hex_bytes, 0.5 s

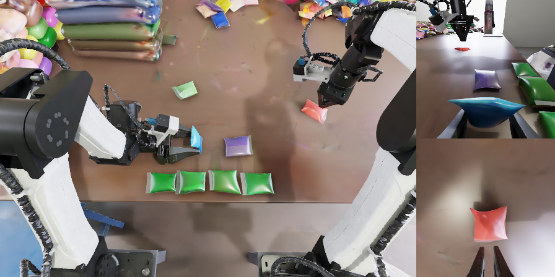R 317 514 348, 0 100 -2, 56 2 83, 11. L -31 528 234, 100 8 2, 2 -2 -100, 48. Camera 565, 0 91 42, 100 0 0

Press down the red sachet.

7F88047FD800800800E327FC8018008008008008A4
